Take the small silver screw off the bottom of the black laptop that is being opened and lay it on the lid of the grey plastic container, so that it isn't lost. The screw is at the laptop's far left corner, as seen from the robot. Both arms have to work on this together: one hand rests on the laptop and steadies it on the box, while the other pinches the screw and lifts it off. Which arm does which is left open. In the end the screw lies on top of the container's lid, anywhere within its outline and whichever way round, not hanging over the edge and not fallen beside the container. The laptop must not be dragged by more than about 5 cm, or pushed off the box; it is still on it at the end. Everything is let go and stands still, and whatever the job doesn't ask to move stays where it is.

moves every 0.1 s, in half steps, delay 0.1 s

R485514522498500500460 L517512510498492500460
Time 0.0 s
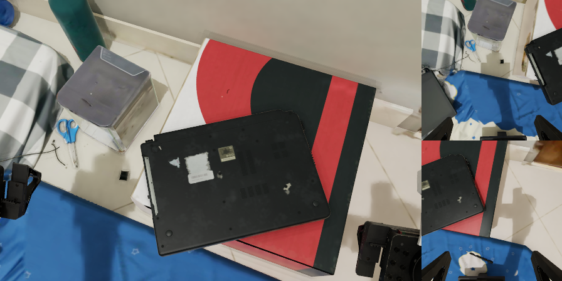C569 R564630265507589546599501484095 L429630287506589545599501484095

R469526544494500501460 L534524518496486499460
R473526540494500501460 L533522518496486499460
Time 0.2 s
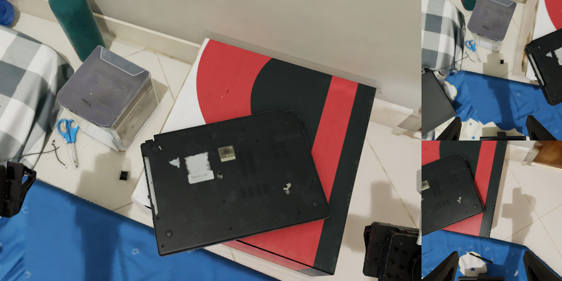C569 R562631267506589545599500486056 L432631288506589545599501484055

R472532548494504501460 L529526523494478499462
R472534550494508501460 L530528527496474499472
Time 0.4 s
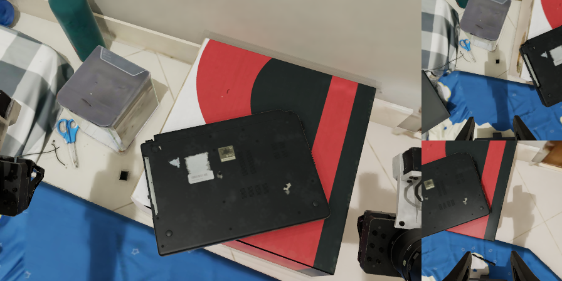C569 R560634271505590543599501488028 L435633289506590543599500486027

R461538561494508501473 L540534531494470499490
R472530548496508500489 L527526523496476499500
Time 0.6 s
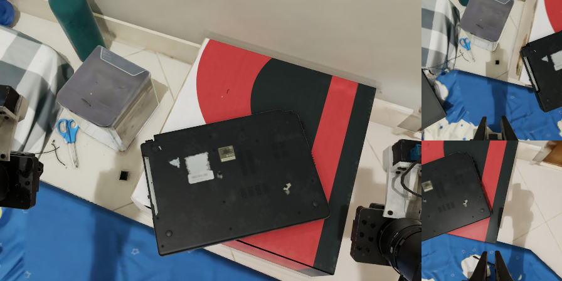C569 R556637275504591541599500488000 L439636291505591541600500490018

R476532547496510500500 L523526525496472500500
R474532550496510500500 L527528525496470500500
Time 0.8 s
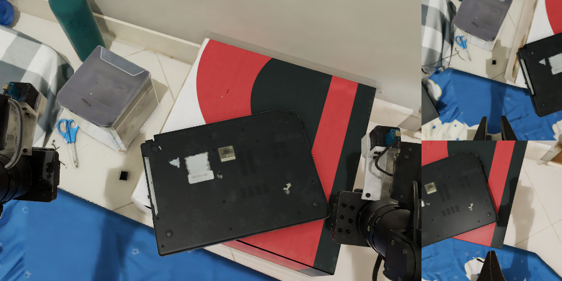C569 R554640279505592540599500487000 L441638293503591540600499495018

R462542563494506501500 L540534529494470501500
R472532548494506501500 L529528523496476500500
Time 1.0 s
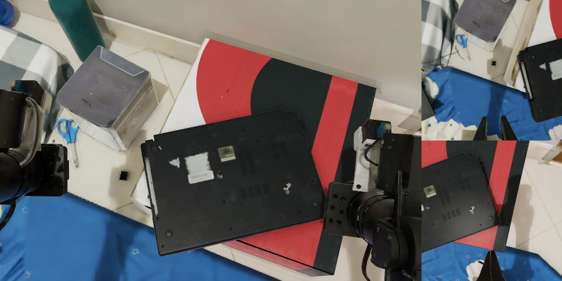C569 R551644283504593537599500487000 L445640294501592539600499500018

R474526550498508500500 L525526525498474500500
R472522554500508500500 L527524525498472500500
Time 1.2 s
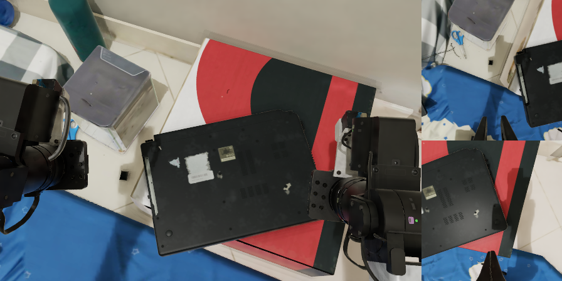C569 R548648286504594534599500487000 L448643296499593537600499504018

R462528565500506500500 L536534530496470500500
R472522552 L527526525496476500500
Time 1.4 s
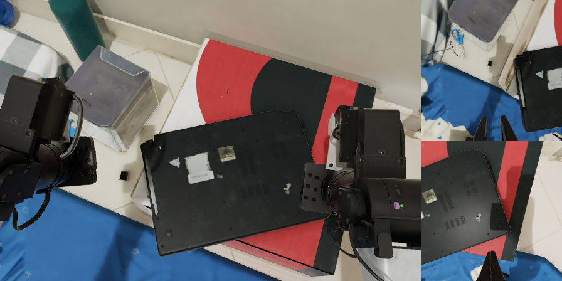C569 R545650291504594533599500487000 L452646298497594535600499509018

R474526548498506500500 L526520527498474500500
R472526550498506500500 L528514529502472500500
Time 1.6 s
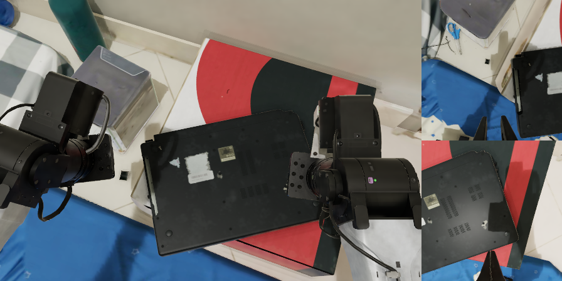C569 R543654294504595531599500486000 L454650299496595532599500514018

R462534563498504498500 L538520533500470500500
R470528548 L529516525500478500500
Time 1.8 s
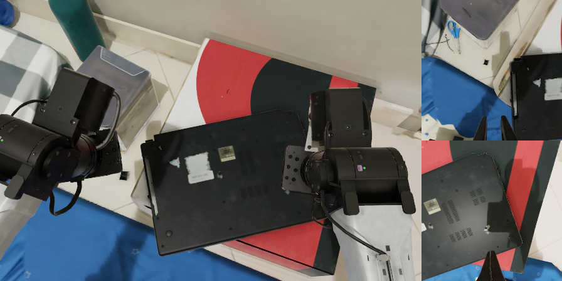C569 R540657298504595530599500486000 L457651301494595531598499519018

R473534544498504500500 L527520525498476500500
R475536543498506500500 L528520527500474502500
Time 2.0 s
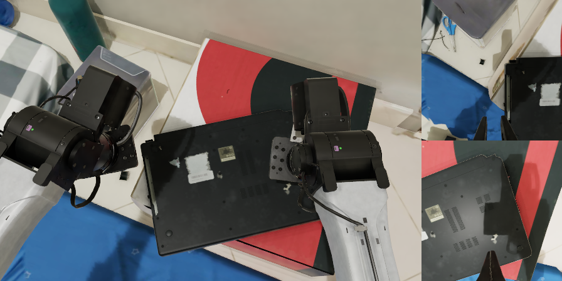C569 R538661301504596528599499487000 L460654303494595529597499524018

R469546554496506500500 L536526532498472502500
R473538542 L527522521498478502500
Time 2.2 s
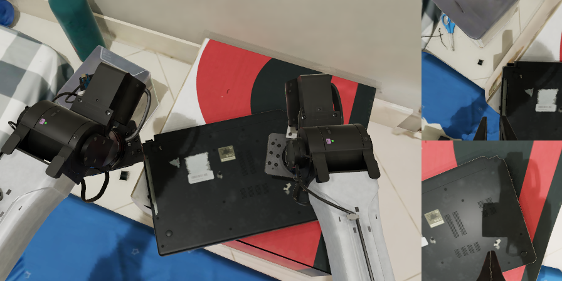C569 R536664305504596527599500486000 L464656305492596528596499529018

R476546535 L525530523496474502500
R480550533500504498500 L530532529496470502500
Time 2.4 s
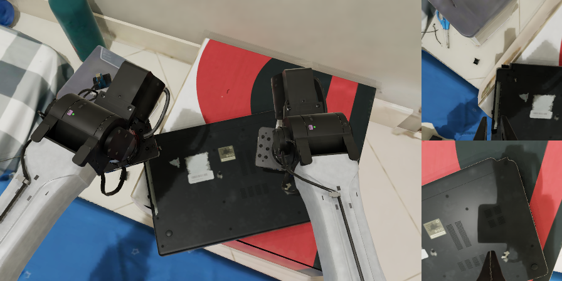C569 R534668307504597524599500486000 L466660307491596526594500533018

R480548533 L532532530496472502500
R483556522 L531546524494474503500
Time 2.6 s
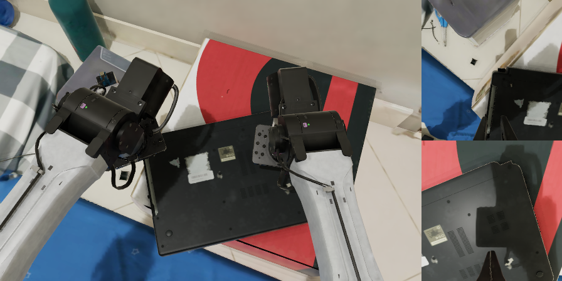C569 R532671310504597526599500486000 L470663310490596525592499539018

R489550511 L521546520492476503500
R497540506 L519538522496476502500
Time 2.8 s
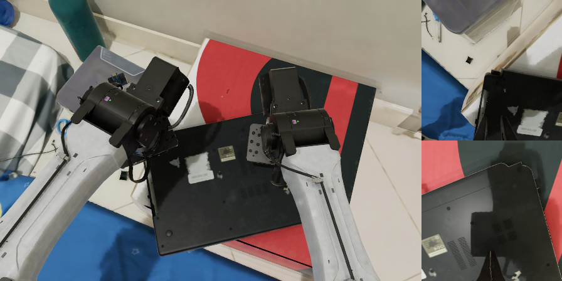C569 R531675311504597525599500486000 L472667311489597522590501544018

R499530506 L515526520498482502500
R499528504 L510524513499488504500
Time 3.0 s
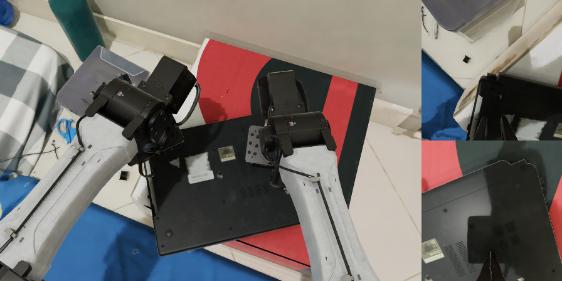C569 R531677312504596526599500486000 L474670314488597520588501548018

R498526500 L503520510500492504500
R498526498 L501520510500494504500
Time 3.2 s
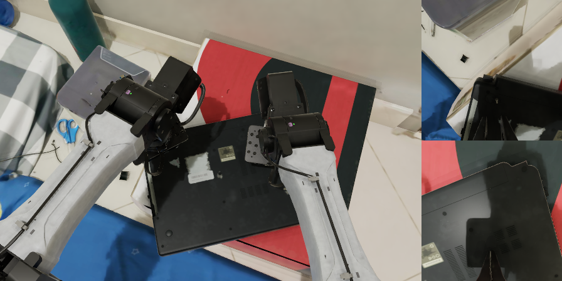C569 R531678312504596527599500486000 L475672314488597520587501549018

R498524496494502499500 L499522510500496504500
R498522496494502499500 L497526506499496506500
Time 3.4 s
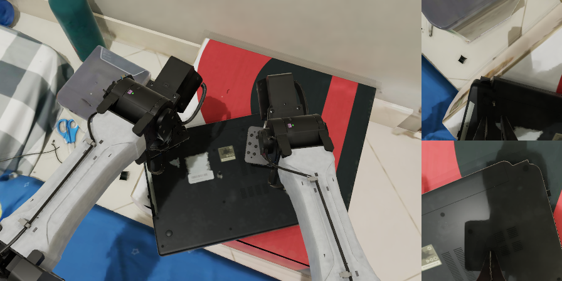C569 R531679312504596527599500485000 L476672316489597522587499550018

R500522496494502499500 L494528503497498506500
R498524496 L492524499495498507500
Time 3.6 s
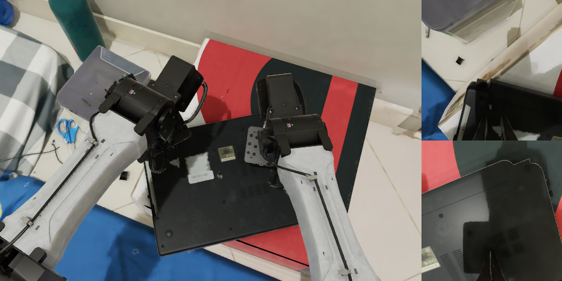C569 R531679312504596526599500485000 L476673316489597522587498550018

R499528494 L491520495495498509500
R499528494 L489516493495498509500
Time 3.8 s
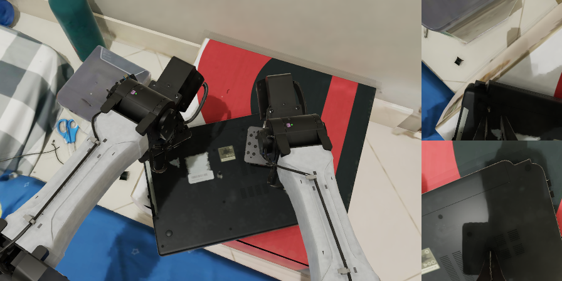C569 R531680312504596526599500485000 L476674317489597522587498550018

R499524494 L489514493495498509500
R498520496 L489514493495498509500
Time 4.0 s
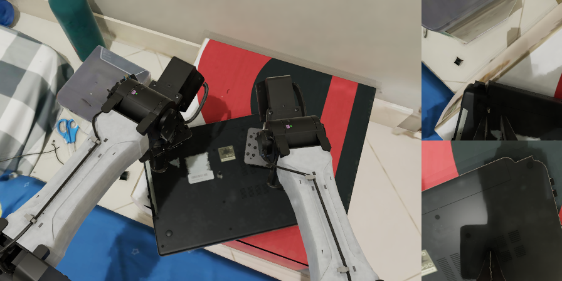C569 R531681312504596526599500485000 L476674317489597522587498550018

R499520494 L489514491495498509500
R499520492 L489512493495498507500
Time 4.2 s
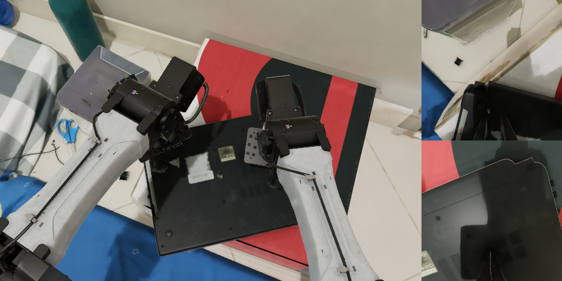C569 R531681313504596527599500485000 L476675317488597522587499550018

R499520492494502499500 L493508495497498504500
R499520492494502499500 L495504495
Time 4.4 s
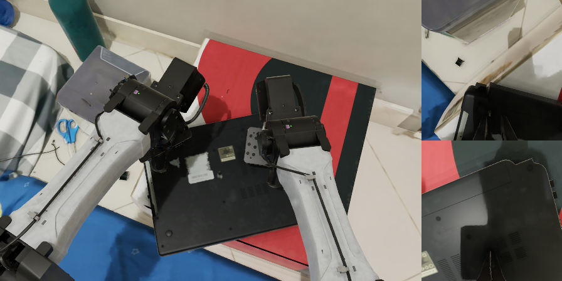C569 R531681313504596527599500485000 L476676317487597522586500550018

R499520492494502499500 L495502495
R499518492 L498500496
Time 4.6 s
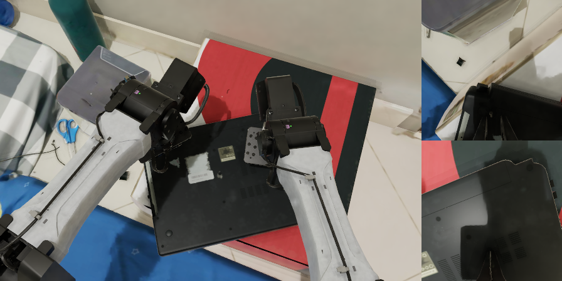C569 R531681313504596527599500485000 L475676317487597521586501551018

R499518492
R499518492
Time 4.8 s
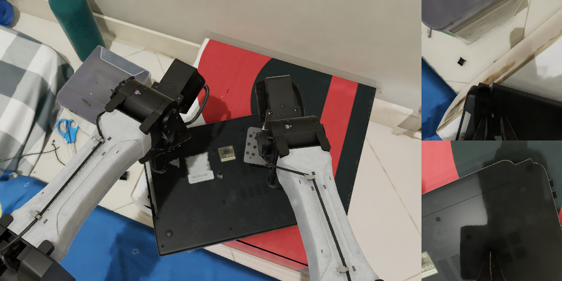C569 R531681313504596527599500485000 L475676316486597521586502551018

R499518492
R499518492
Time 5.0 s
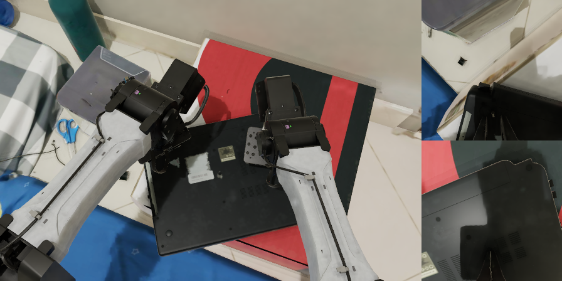C569 R531681313504596527599500485000 L475676316486597520586502551018

R499518492 L502506498498500500500
R499518492 L502512498496500502500
R499518492 L502516498
R499518492 L502522498494500503500
R499518492 L500520500
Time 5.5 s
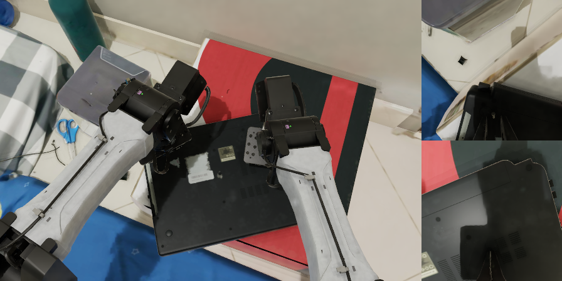C569 R531681313504596527599500485000 L475678316485597519586503551018

R499518492 L500516500496500502500
R499518492 L500516500
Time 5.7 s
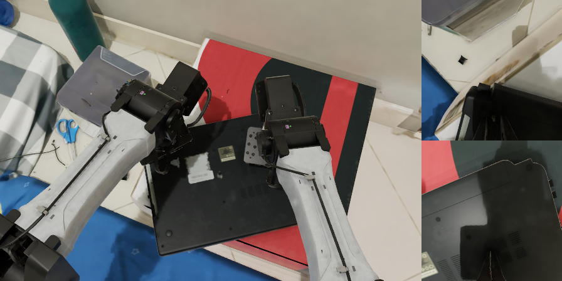C569 R531681313504596527599500485000 L475679316485597518586504551018

R499518492 L500514502496500502500
R499518492 L500510502
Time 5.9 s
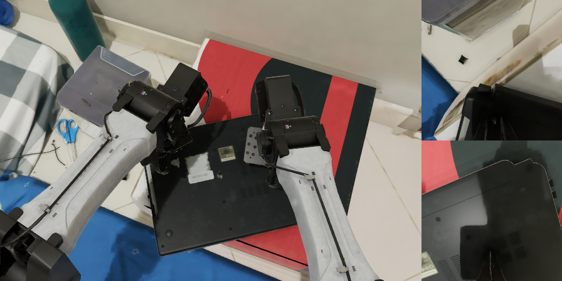C569 R531681313504596527599500484000 L475680315484597517586505551018

R499518492 L502508502
R499518492 L502508502
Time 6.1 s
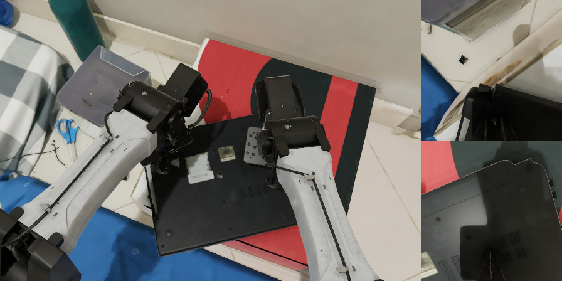C569 R531681313504596527599500484000 L475680315484597517586506551018

R499518492 L500508502
R499518492 L500508502
R499518492 L502508502
R499518492 L502508502
R499518492 L500508502
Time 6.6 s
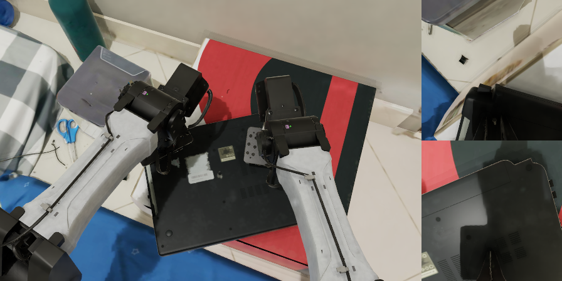C569 R531681313504596527599500484000 L475680316483597517586506551017

R499518492 L502508502
R499518492 L500506502
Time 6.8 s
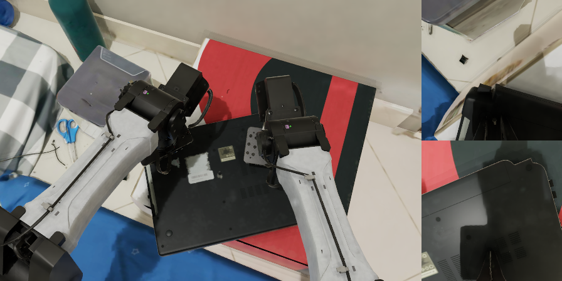C569 R531681313504596527599500484000 L475680316483597517586506551017

R499518492 L500506502500500498482
R499518492 L502506502500500498482
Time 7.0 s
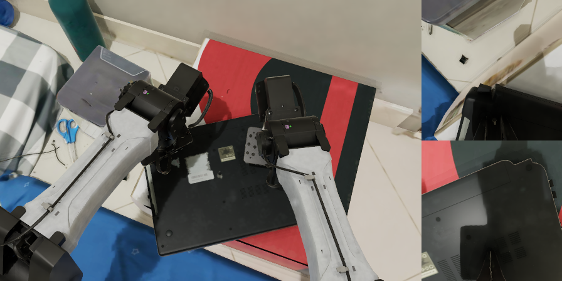C569 R531681313505596527599500484000 L475680316484597517586506551004

R499518492 L500506498498500500495
R499518492 L500506498
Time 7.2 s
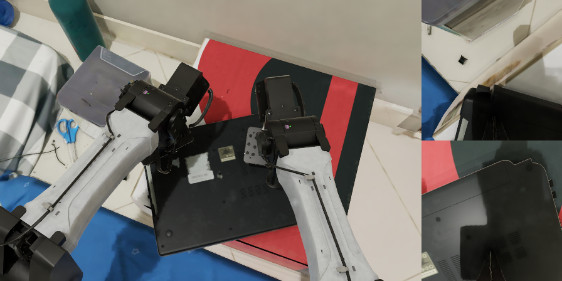C569 R531681313505596527599500484000 L475680316484597517586506551003

R499518492 L500506498
R499518492 L500506498
R499518492 L500506498
R499518492 L500506498
R499518492 L500506498
R499518492 L500506498
R499518492 L500506498
R499518492 L500506498
R499518492 L498488498502506500497
R499518492 L496470499504512501497
R499518492 L478448517504522500497
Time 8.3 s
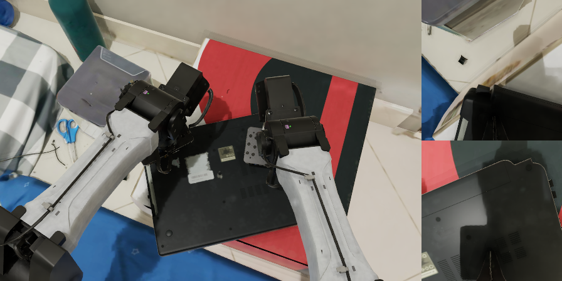C569 R531681313505596527599500484000 L475680316484597517586506550003

R499518492 L460426535506530499497
R499518492 L446420555508536497497
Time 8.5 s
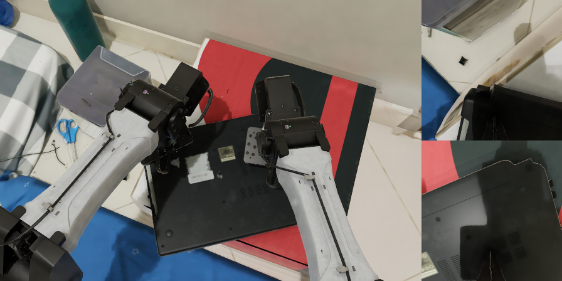C569 R531681313505596527599500484000 L474678317484597517589507545003

R499518492 L438430570509536495497
R499518492 L440448566506538497497
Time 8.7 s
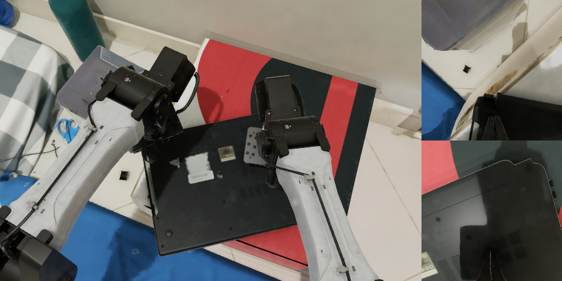C569 R531681313505596527599500484000 L468672323486597521592505540003

R499518492494500499500 L445468563504540498497
R499518492 L450476565506542497497
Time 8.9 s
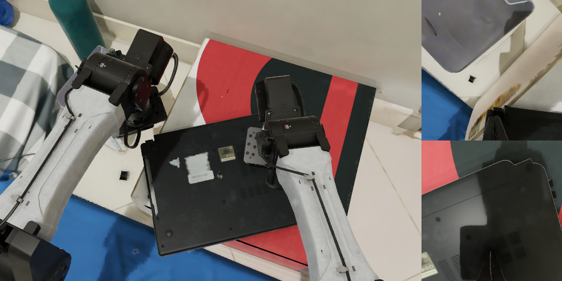C569 R531681313505596527599500484000 L463672328487597522594505533003

R499518492 L450476567507542495497
R499518492 L451478573511542495497
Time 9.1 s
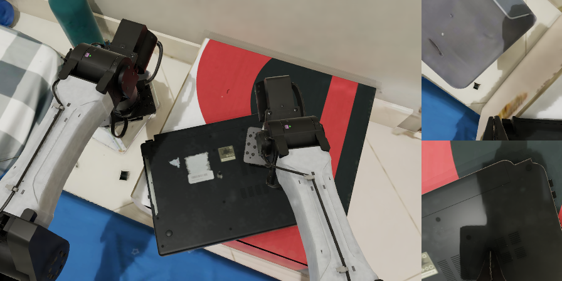C569 R531681313505596527599499484000 L458673332489597521596506526003

R499518492 L451480577515542494497
R499518492 L455484576515542494497
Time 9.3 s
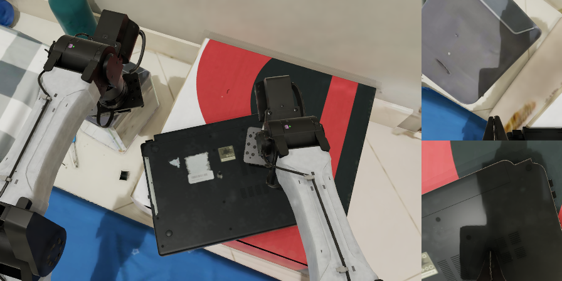C569 R531681313505596527599499484000 L453674337491597522598505518003

R499518492494500501500 L458490580517542494497
R499518492 L462496583521542493497
